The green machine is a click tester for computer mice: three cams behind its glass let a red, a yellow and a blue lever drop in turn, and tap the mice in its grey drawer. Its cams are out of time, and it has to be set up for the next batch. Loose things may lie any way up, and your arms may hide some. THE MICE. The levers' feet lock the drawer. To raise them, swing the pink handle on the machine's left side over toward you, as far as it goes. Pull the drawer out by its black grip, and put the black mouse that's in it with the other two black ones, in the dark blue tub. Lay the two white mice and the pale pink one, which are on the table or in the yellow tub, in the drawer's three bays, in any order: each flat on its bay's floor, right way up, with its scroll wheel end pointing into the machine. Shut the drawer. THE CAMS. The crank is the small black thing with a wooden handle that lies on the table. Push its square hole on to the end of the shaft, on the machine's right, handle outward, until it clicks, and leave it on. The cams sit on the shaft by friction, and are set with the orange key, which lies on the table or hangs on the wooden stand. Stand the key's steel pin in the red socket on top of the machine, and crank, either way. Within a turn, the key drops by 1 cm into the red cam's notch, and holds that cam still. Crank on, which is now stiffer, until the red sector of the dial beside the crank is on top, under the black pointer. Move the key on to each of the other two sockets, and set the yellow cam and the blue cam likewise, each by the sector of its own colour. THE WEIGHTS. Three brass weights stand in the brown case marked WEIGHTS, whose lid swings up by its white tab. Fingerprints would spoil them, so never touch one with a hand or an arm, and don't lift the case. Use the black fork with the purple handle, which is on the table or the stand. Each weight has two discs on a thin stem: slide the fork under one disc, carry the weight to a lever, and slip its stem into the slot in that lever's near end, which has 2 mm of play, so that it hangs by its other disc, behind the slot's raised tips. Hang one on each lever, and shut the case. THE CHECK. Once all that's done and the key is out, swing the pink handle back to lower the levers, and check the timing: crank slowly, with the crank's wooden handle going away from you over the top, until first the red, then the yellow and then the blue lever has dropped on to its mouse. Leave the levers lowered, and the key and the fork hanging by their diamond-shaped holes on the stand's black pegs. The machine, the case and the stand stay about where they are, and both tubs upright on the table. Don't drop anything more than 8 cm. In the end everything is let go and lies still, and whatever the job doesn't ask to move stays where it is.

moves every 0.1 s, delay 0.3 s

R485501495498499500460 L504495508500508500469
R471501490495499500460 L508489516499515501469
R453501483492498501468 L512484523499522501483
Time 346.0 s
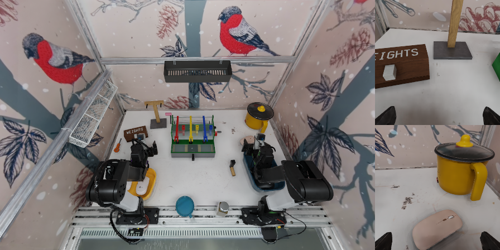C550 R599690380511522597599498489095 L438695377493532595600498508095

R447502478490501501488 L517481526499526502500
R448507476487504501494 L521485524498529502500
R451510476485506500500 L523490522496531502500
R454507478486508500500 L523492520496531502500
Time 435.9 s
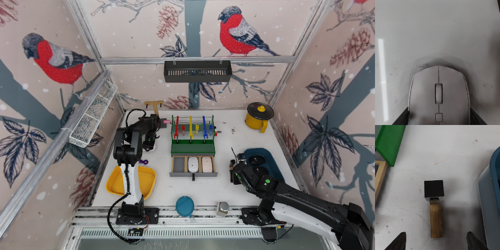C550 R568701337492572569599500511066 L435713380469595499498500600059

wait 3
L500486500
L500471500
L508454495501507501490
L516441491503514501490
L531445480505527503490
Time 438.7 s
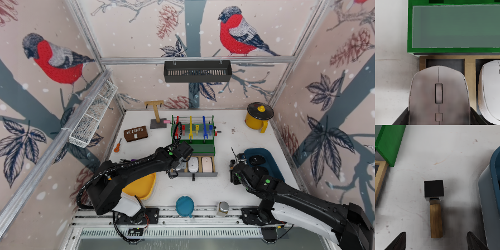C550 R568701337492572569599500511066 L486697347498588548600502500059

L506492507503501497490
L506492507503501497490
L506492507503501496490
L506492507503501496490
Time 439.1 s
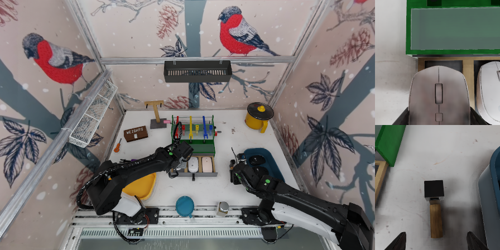C550 R568701337492572569599500511066 L486697348498588548600502500059

L506492507503501496490
L506492507503501496490
L506492507503501496490
L506492506503501497490
L506493505503501497490
L505493503502501498490
L505494503502501498490
L504494502
L504494502
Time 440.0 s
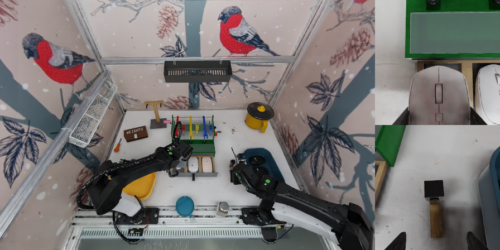C550 R568701337492572569599500511066 L486697349499587549600501500059

L504494502
L504494502
L504494502
L504494502
L504494502
L504494502
L503494502
L503495502
L503495501
L502496501
L502496501
L501496501
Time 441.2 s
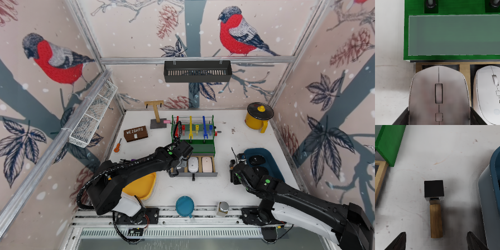C550 R568701337492572569599500511066 L487696349500587550600500499059

L502496501
L502496501
L502496501
L502496501
L502497501
L501497500
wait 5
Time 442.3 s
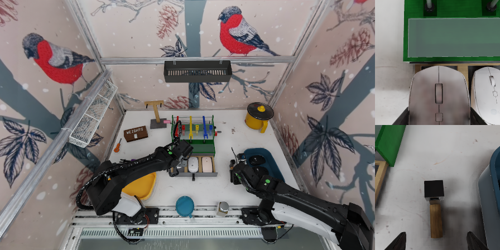C550 R568701337492572569599500511066 L487696350501586550600499499059

L500510500
L501520500499499501490
L501520500
L498528498494499502490
L497530497490499503490
L497532496488499503490
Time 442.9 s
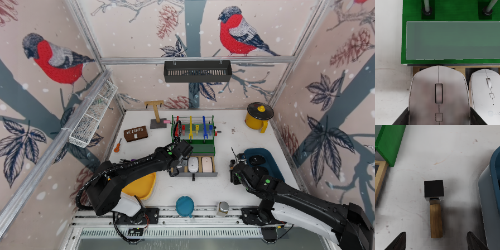C550 R568701337492572569599500511066 L488696350502586552600498499059

L496530496488499503490
L497523497490500502490
L498518498492500501490
L499515498493500501490
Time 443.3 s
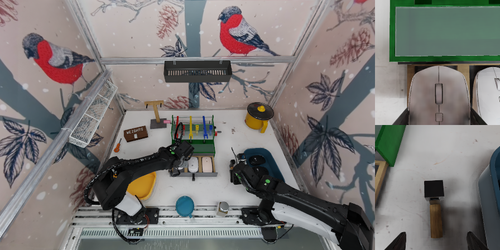C550 R568701337492572569599500511066 L488703350501590544600499500059

L499516499493500501490
L499516499494500501490
L498516499495500502490
L498513498496500502490
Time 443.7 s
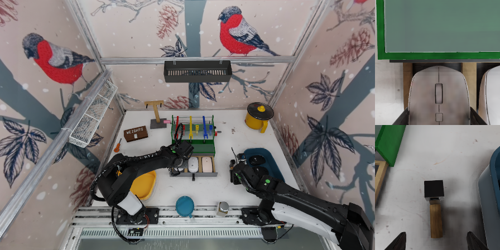C550 R568701337492572569599500511066 L488706350501592539600499500059

L498511498497500502490
L497509499497500502490
L497509499497500502490
L497509498497500502490
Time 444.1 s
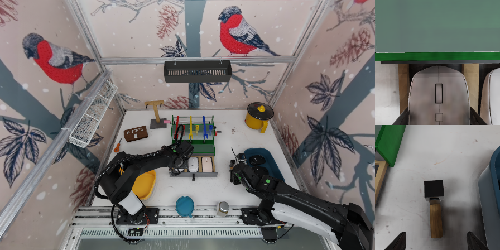C550 R568701337492572569599500511066 L489708350502593537600498500059

L497509498497500502490
L496509499497499502490
L496509499497499502490
L496509499497499502490
L497509498498500502490
L497509498498500502490
L497508498498500502490
L497507498498500502490
L496508498498500502490
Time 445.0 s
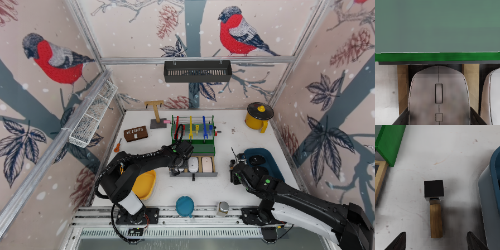C550 R568701337492572569599500511066 L489708350502593537600498499059

L496508498498500502490
L496507498498500502490
L496508497498500502490
L496508497498500502490
L496508497497500502490
L496508497497500502490
L496508497497500502490
L496507497498500503490
L496507497498500503490
L496506497
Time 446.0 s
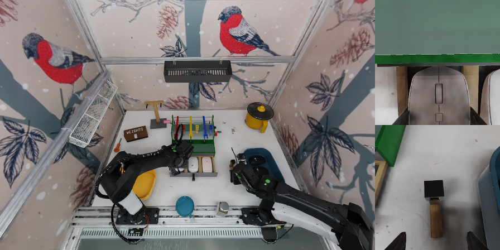C550 R568701337492572569599500511066 L489709350502593537600498499059

L497505498
L497505498
L497504498
L497504498
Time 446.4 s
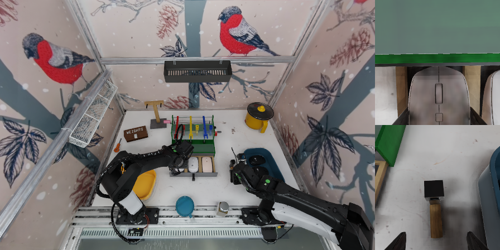C550 R568701337492572569599500511066 L489709350502593536600499499059

L497504498
L497504498
L497504498
L497504498
L497504498
L497503498
L497502498
L497501498
L498501498
L498501499
L498501498
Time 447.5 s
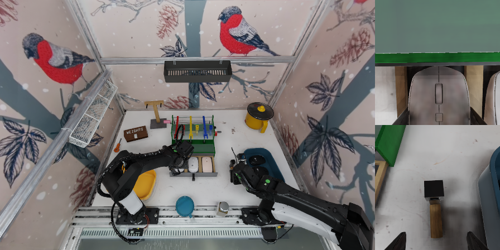C550 R568701337492572569599500511065 L489710350501594535600499499059

L498501498
L497496498502500501490
L496492497504500501490
L495494497503499501490
L494496498
L495501497500499501490
L496505497
L496505497
L496505497
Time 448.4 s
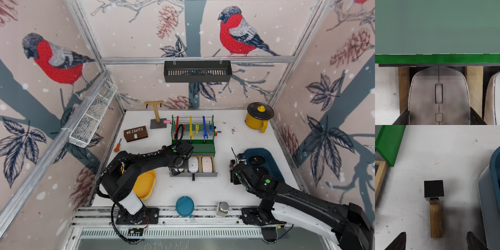C550 R568701337492572569599500511066 L488709350501593537600499500059

L497504497
L497504497
L498504497
L497503497
L497503497
L497503497
L497504497
L497504497
L498503498
L498502498
L498502498
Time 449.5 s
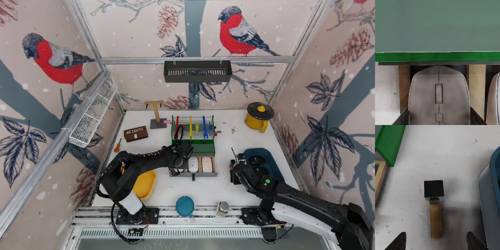C550 R568701337492572569599500511065 L488710350500593536600500500059

L498502498
L498502499
L498502499
L498502499
L498502499
L498502499
L498502499
L498502499500500501514
L498502499499500501510
L498501499499500501507
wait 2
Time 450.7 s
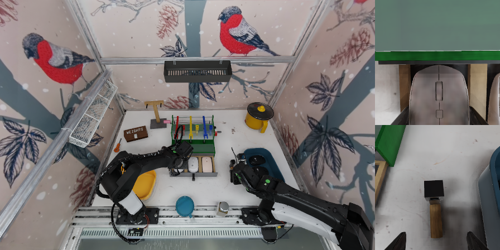C550 R568701337492572569599500511065 L487710349500593537600500500069

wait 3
L501487499505500500500
L501474498511500500500
L501454497514500500500
L499439496514499499500
L507444485509498499500
